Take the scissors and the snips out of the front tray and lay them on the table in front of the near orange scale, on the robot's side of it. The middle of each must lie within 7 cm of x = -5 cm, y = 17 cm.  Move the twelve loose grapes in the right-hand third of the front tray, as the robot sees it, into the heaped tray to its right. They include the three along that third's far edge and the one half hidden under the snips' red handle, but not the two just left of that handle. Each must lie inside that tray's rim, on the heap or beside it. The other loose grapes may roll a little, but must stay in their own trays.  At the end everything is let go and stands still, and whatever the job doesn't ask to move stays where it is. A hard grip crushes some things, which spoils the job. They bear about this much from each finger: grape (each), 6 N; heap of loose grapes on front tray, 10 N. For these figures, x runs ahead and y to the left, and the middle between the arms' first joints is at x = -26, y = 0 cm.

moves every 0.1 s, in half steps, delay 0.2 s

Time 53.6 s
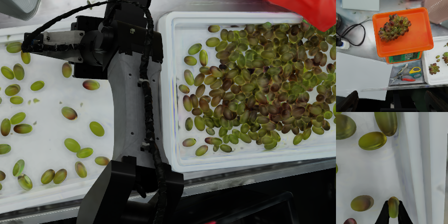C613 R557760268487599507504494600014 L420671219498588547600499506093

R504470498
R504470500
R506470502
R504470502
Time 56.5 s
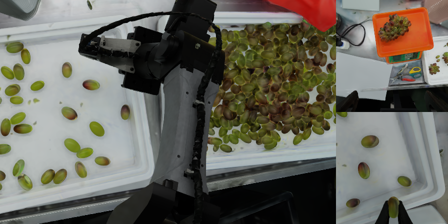C613 R580747261491599506524496597014 L420671219498588547600499506093

R584496468488524491500
R584506468486524493500
R582518466484526495500
R578530462482526495500
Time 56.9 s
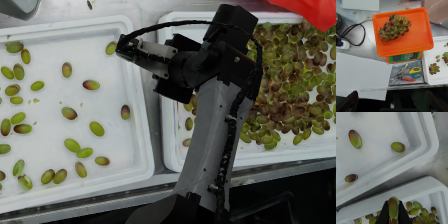C613 R594742259496600508536494593014 L420671219498588547600499506093

R576532459482526495500
R572542463484524495500
R568552467486522495500
R547566472486516497500
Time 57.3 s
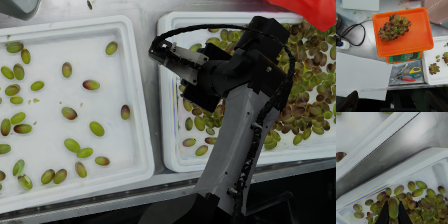C613 R607744255499600505548495588014 L420671219498588547600499506093

R529572479488510499500
R514556491492504498515
R508538498494502496515
R504528498494502498509
